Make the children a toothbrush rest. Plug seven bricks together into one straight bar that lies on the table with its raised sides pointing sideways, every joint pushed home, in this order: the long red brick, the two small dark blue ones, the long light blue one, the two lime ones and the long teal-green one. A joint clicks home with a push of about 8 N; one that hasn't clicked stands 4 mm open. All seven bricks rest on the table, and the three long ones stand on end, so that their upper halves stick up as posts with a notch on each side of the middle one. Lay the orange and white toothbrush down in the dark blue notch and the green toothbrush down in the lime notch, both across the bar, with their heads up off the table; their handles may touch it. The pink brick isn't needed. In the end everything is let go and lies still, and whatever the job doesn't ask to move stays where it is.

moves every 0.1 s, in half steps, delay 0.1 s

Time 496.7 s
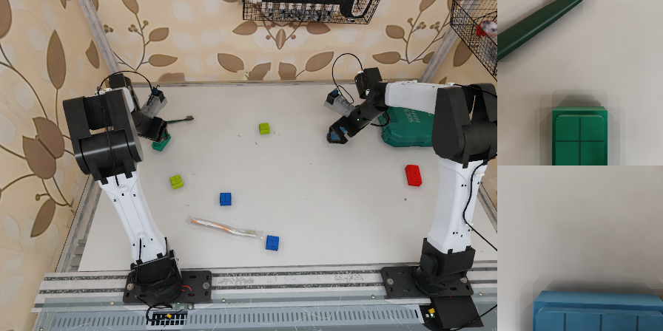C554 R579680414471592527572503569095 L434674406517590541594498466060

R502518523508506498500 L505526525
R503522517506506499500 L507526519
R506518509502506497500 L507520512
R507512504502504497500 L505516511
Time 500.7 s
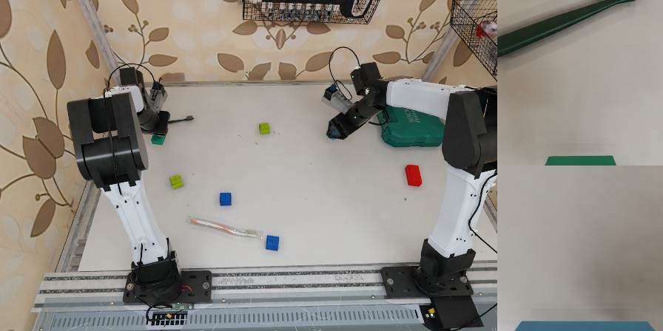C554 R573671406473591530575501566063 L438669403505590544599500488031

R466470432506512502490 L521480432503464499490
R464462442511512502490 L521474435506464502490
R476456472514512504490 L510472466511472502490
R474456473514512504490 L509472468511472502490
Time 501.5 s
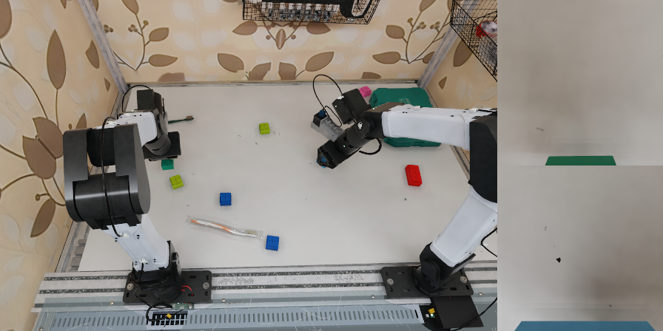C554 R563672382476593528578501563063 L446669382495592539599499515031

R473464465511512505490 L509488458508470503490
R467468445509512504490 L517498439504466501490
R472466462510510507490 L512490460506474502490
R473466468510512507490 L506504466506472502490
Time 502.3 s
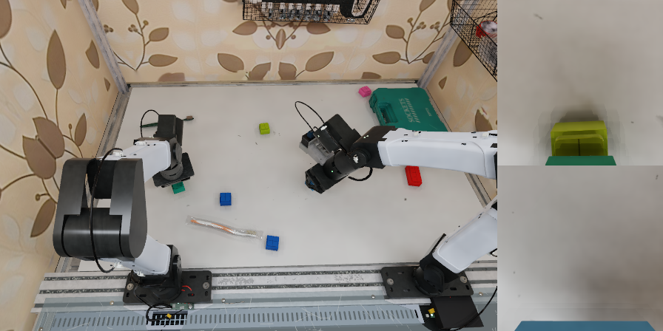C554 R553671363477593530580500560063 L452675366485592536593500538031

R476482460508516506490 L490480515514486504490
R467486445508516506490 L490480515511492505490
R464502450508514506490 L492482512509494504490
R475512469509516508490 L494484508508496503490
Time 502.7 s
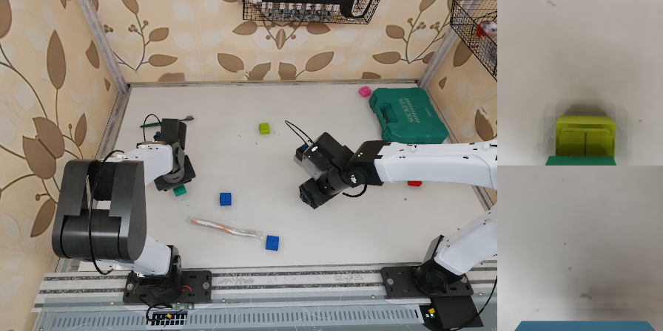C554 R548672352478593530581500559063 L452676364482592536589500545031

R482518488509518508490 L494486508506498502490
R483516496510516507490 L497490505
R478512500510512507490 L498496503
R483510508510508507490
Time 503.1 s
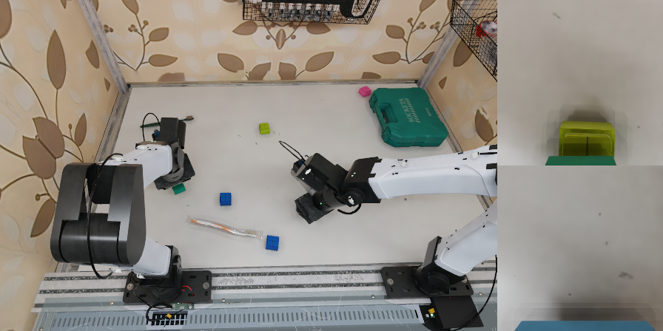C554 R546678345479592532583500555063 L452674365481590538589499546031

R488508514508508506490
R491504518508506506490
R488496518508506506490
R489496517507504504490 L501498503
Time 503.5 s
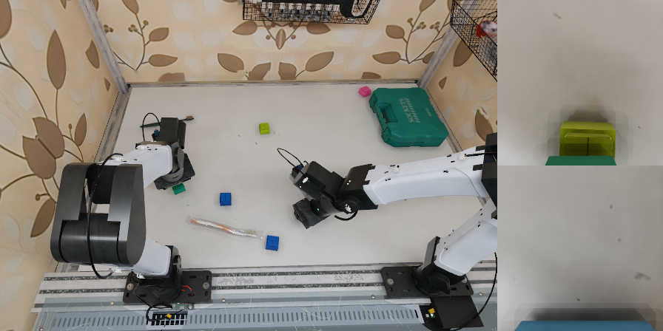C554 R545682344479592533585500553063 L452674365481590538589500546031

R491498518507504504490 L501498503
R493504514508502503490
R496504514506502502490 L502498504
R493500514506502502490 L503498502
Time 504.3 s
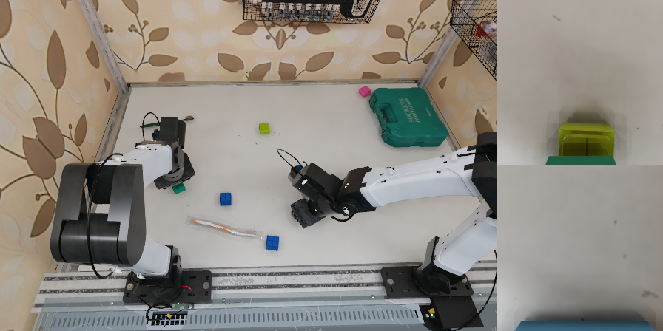C554 R544683345477591536585500553063 L452674365481590539589499546031

R501500506
R501498506
R501498506
R501498506
R501500506
R499498504
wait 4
L498504503500502500490
L497508508500504500490
L495512511500506500490
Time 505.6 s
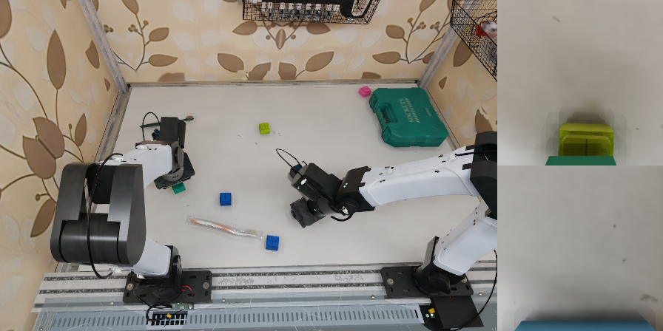C554 R543683346478591536585500553063 L452674365481590539589499546031

L497516515500508500490
L497518512500506500490
L497516508
L498512506
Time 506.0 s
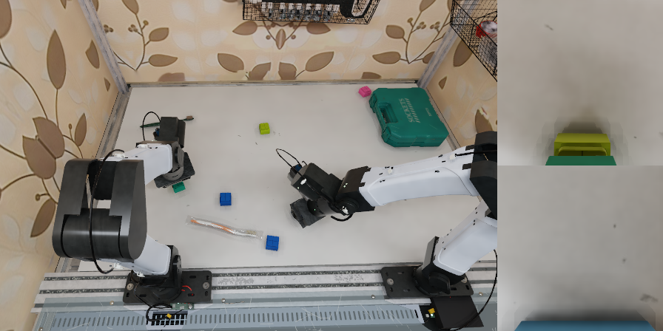C554 R543683346478591536585500553063 L451675367481590540590500543031

L497514501
L498514499
L498516496
L498516496
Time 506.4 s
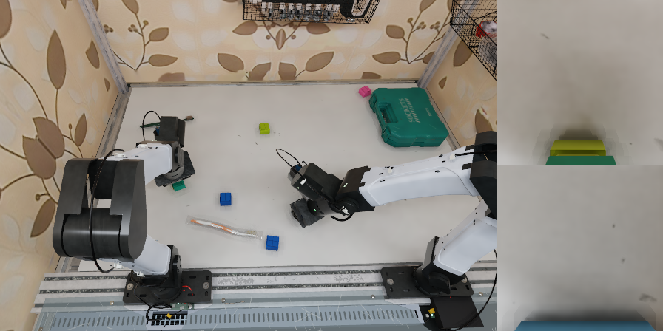C554 R544683346478591536585500552063 L451675368481589541590499543031

L499514494
L499510494
L500508493
L500508493
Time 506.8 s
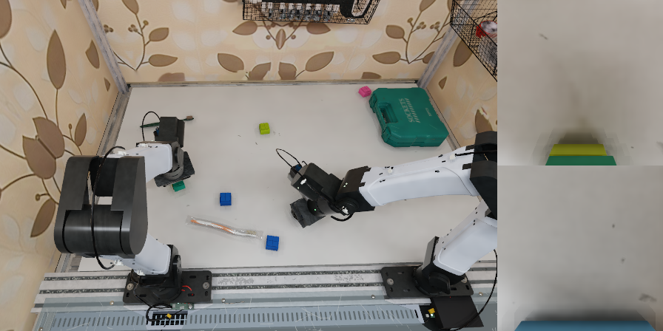C554 R544683346478591536585500552063 L451676368482589541591499543031

L500506493
L499502497
hold
hold
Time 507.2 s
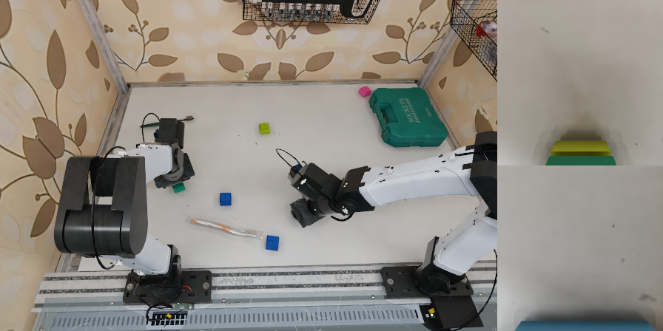C554 R544683346478591536585499552063 L451676367482590540591499542031

L501504498
L501506498
L499508497
L499506497
L501504498
L501504496
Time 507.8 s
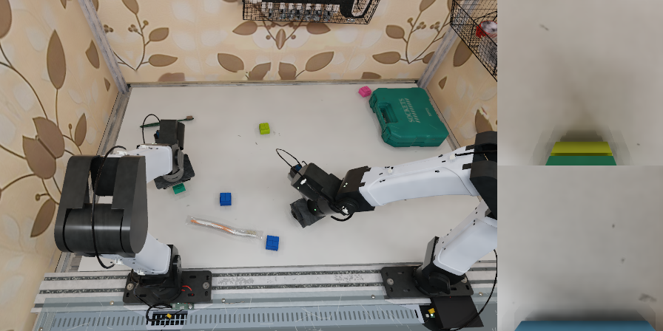C554 R544683346478591536585499552063 L451677367482590540591499542031

L501508491496500499490
L502512487493500500490
L502516482491502499490
L502516482493502500490
L502516482493502500490
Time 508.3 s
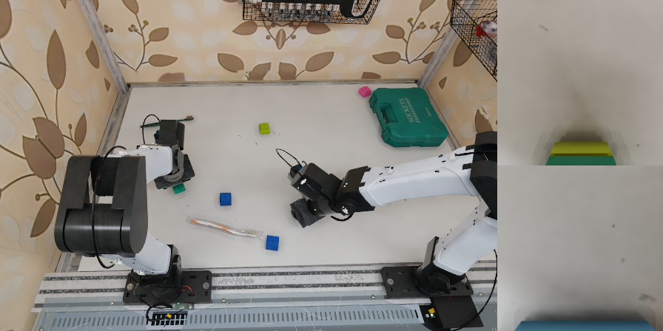C554 R544683346478591536585499552063 L451677367482590540591499542031

L502514482491500499490
L502512482491500499490
L503510485493500500490
L502508487493500500490
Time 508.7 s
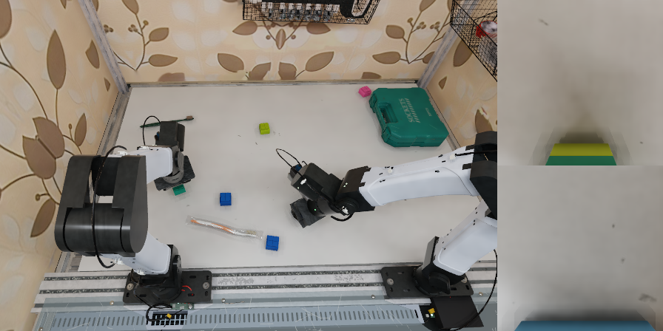C554 R544683346478591536585499552063 L451678367482590540591499542031

L502508487494500498490
L502508487494500498490
L501508488
L501506491
L501506491
L499506490
L499506490
L499506490
L499506490
L499506490
L499506490
L499506490
L499506490
R500500500499500502528 L498490511506500502490
R500500500500500500528 L497474529515500503490
R500500500500500500525 L497456529515500503490
L498440528515500503490
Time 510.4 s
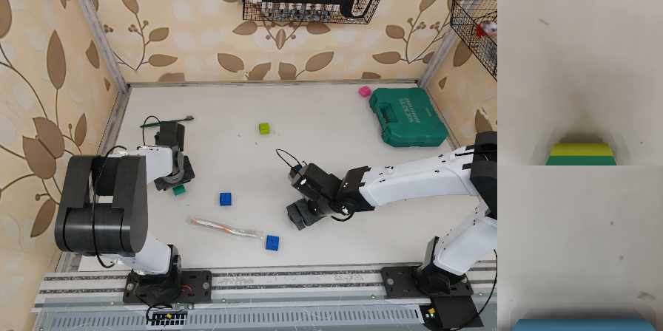C554 R544683346479591536585499552089 L451678367482590540591499542031

L499440531515500503490
R497498501 L500442540519500501490
L500444555525500502490
L499444559528500502490
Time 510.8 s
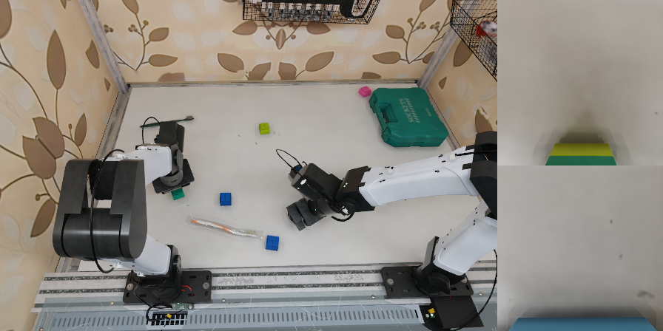C554 R544683345479591536585499552090 L451678362482593533591502542031

R499482497 L498444561529500503490
R502464494 L500444562529500503490
R506448492 L510418569529502503490
R506438492 L520398568525506502490
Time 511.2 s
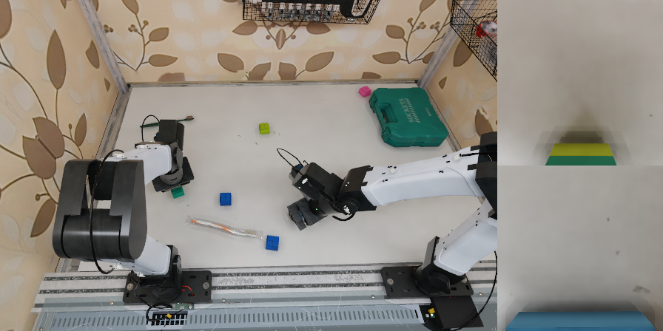C554 R544681345479591536585499552090 L451675364482592535591501542031

R526440498500508500500 L540410567518508502490
R549446502498516499500 L556440556509508501490
R560458504498520496500 L555472544502506501490
R576474512496522495495 L555496544496504502490
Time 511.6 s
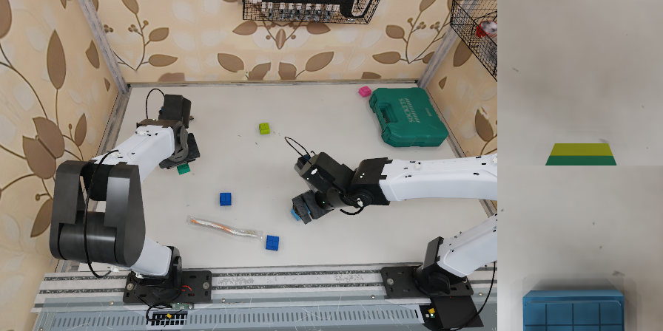C554 R547671346477590538587501550090 L458661375485588545593497536031

R587492514496524495495 L554502548
R597504516494524494500 L562500558501502503490
R573512503494514494500 L542500545
R568512502494512494495 L541498547505500503490
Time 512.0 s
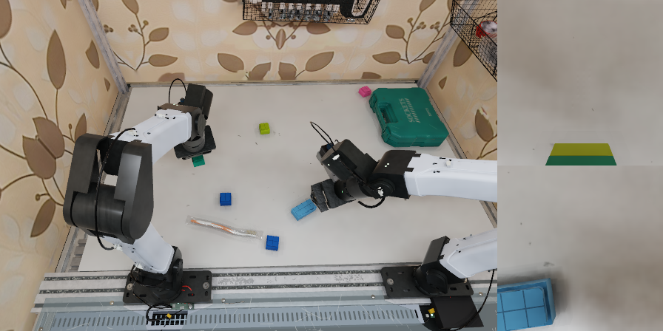C554 R558667349481589541592501539086 L467661380487590542595498532031

R573514503496512495495 L547500548505500503490
R588514508495516497500 L560498561505502503490
R565512503495510497500 L547500548
R559510501494508498495 L544502546504500501490
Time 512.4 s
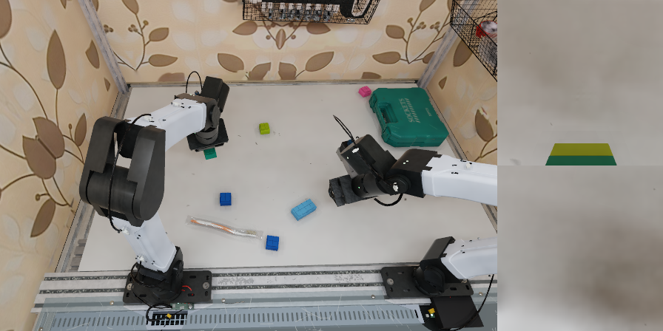C554 R572668353488589543596500527081 L476661387488590543596499529031

R562512500494508498495 L547502548503500502490
R580514505494514498500 L561502560503502502490
R558512500494508498500 L548504546
R553512499494506498495 L549506542503502502490
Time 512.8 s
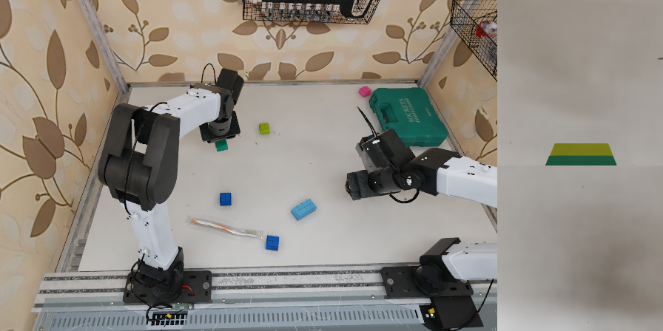C554 R583667356493589544598500518077 L485660394490590543596498527031

R559512501493506500495 L549506545502502504490
R579514504493512500500 L562504558503504502490
R555512500494506501500 L549508545
R549512499494502501495 L548510539502502504490
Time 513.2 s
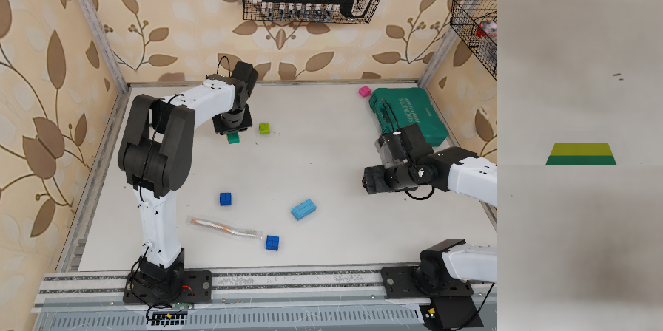C554 R595668358498589545600499508073 L493660400491590543597498524031

R554514502494504501495 L551510543501502503490
R574512508494510501500 L563508556502504504490
R548510503496504502500 L549512542
R543510507496502502500 L548518537501504503490
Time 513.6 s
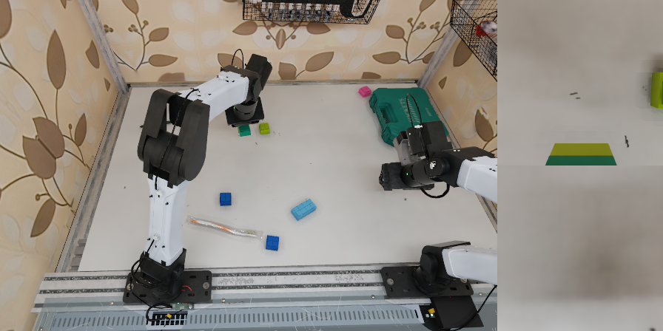C554 R607668360503590543600498499068 L501659407493590544598498521031

R547510512498504503500 L550520540499502504490
R563508518498510503500 L559520551501504503490
R546504518501506503500 L551522539
R533498522502500504492 L537534524
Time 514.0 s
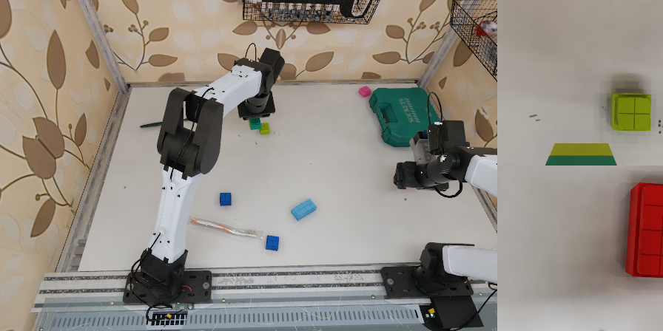C554 R618670360506591541600497490068 L509660414494590544598498518031

R527494525504500505492 L527538520499502504490
R528494526504502505495 L527540525
R523494523504502505500 L528540523501502503490
R516496520504500505500 L527534520
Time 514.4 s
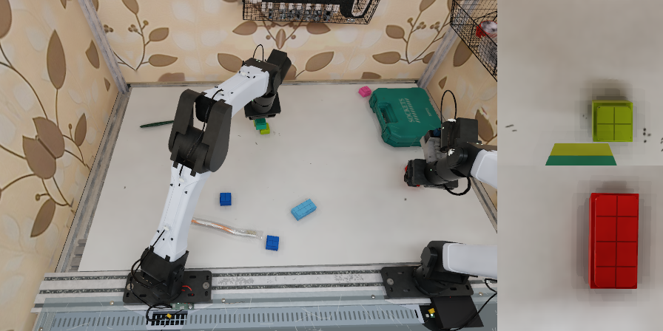C554 R624670362508591540599497487061 L513663416494590542599499516031

R512496518504498505500 L523530520
R511496517504498505500 L521526516503502502490
R511496517504498505500 L521528516
R509496518505500503500 L522528517
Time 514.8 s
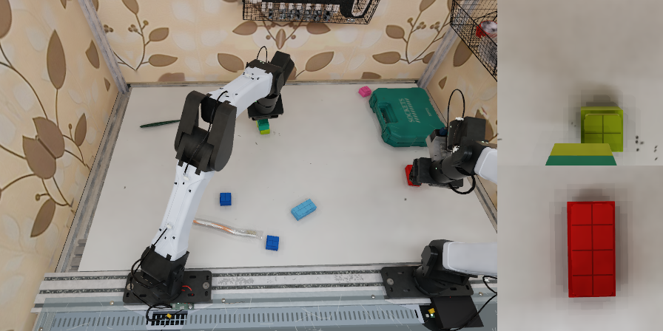C554 R627670363509591540599498484061 L515665417494591542599499516031

R509496518 L523530520503502502490
R503496517 L518526517
R500496514 L511524512
R496496514504496505500 L511520509
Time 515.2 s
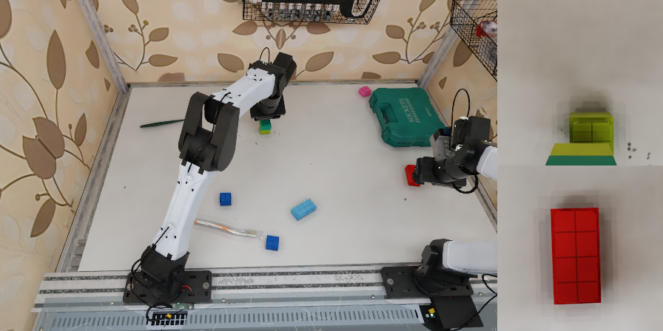C554 R630670363509591540599497483061 L517667419494591542599499515031

R494496513502498504500 L511518509
R494496513 L511518509
R494496513 L511518509
R496498509 L509516511
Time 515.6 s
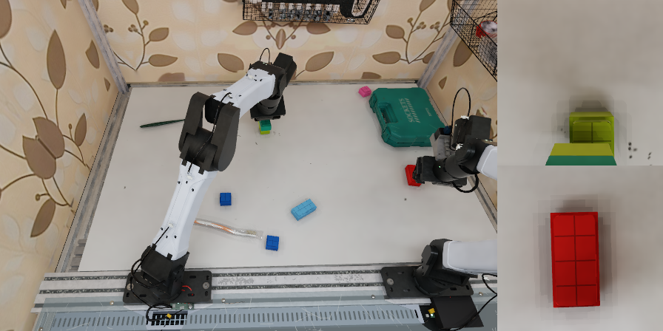C554 R630670364509591541599497483060 L517667418494591542599500515031

R496498507 L508510510
R496498502 L503500509
L500494507
L499494504
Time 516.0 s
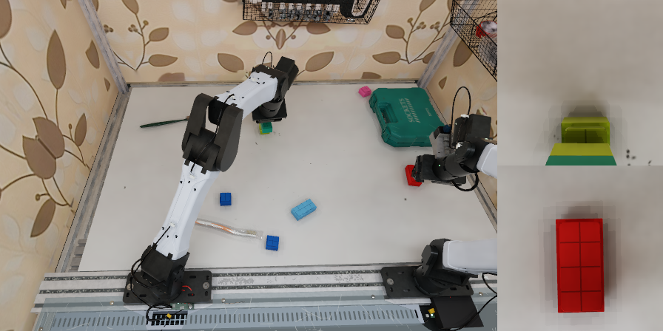C554 R629670365508591541599499484060 L518670419493590542599501514031

L499496502
hold
hold
hold
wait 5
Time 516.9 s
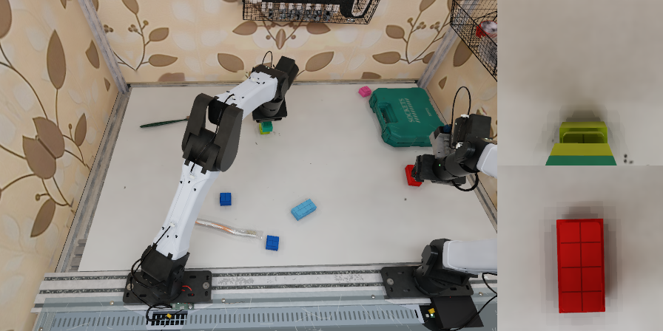C554 R629670365508591541599499484060 L518669420493590543599500515031

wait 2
R504518522500498500500 L496504507498498499490
R507532540500496500500 L494510513
R508532542 L496512514498496499490
R507534540 L498516511
R506526538507494500500 L495526504
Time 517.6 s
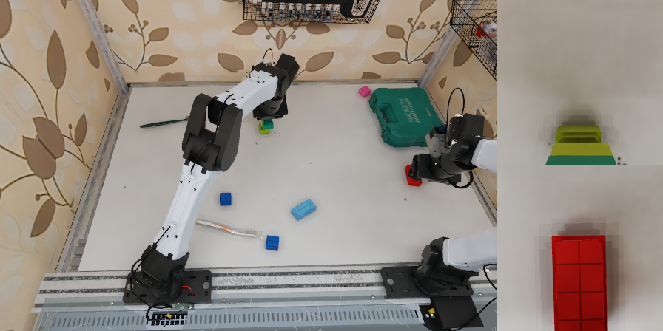C554 R630674368507592539599499484060 L519668421494589545599499515031

R506528538506494499500 L491528499494498501490
R503526531506494499500 L491526499494498501490
R503522524506496499500 L493526500494498501490
R503520517506496499500 L493526500494498501490
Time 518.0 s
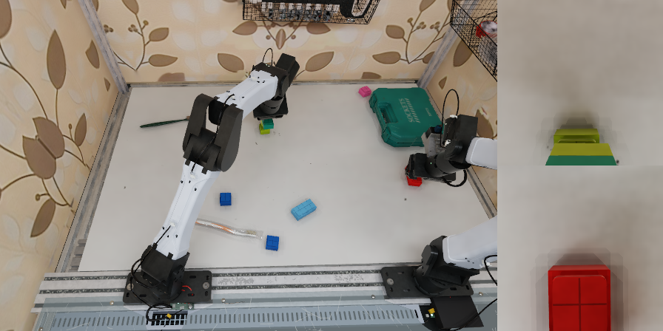C554 R631678372506591540599500485060 L519668421494589545599499515031

R501522510 L494526498494498501490
R501528503 L497520498
R499532497 L499510497
R497536493 L501504498
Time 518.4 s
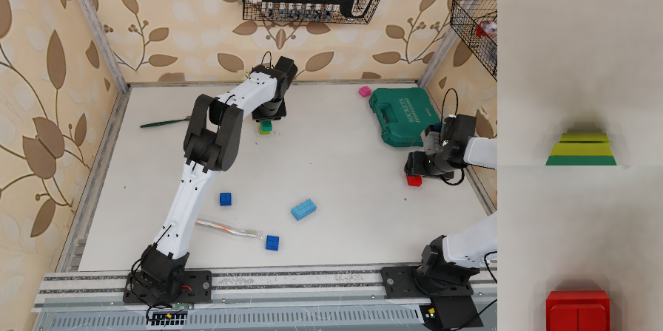C554 R632679376507590544599500485060 L518671422493590543599500516031

R498532489494496501500
R496526488494496501500
R496522488
R497520486
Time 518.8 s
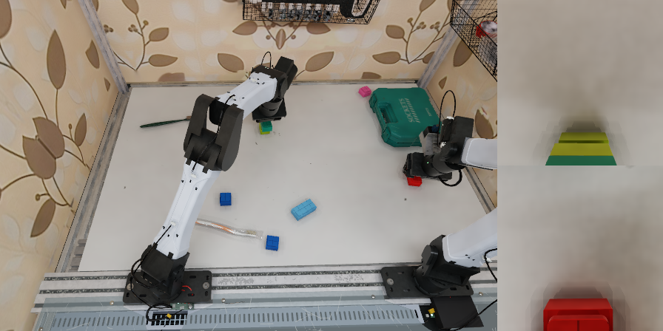C554 R632681376507590543599500485060 L518671421493590543599500516031

R497520486
R497520486
R496518488
R498512492
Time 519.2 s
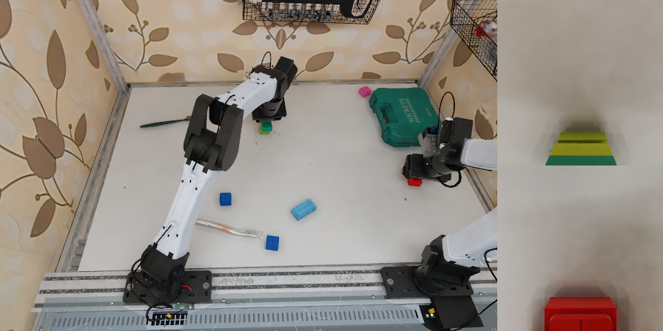C554 R631683376506590543599500486060 L518671421494590543599499516031

R499504497
R500500500
hold
L504502498
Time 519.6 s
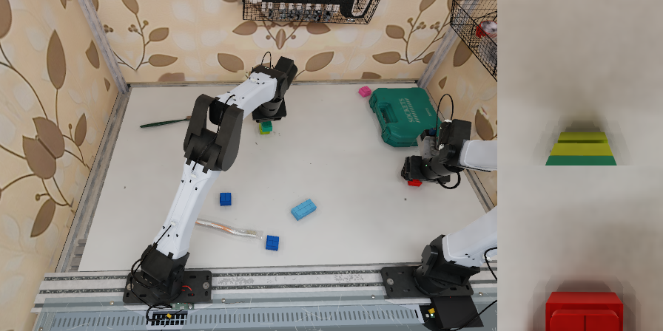C554 R631683375506591542599500487060 L518671421494590543599499516031

L508502496
L508502496
L508502496
L507500497
L507498497
L505498496
L507498497
L504498498
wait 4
L503496499
hold
hold
hold
